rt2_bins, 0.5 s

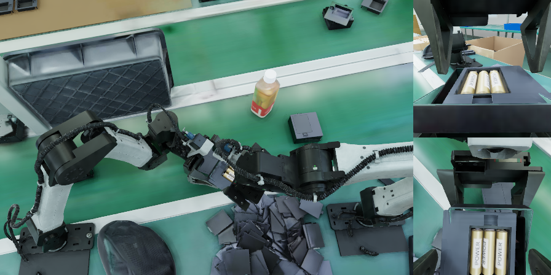R 88 -65 166, 35 47 -81, 81 -59 1, 94. L 117 -39 120, -60 -80 -2, -80 60 0, 82. Camera -148 7 884, 43 -1 -90, -7 -100 -2

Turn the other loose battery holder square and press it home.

0 128 128 119 129 127 127 1 128 129 130 127 127 127 92
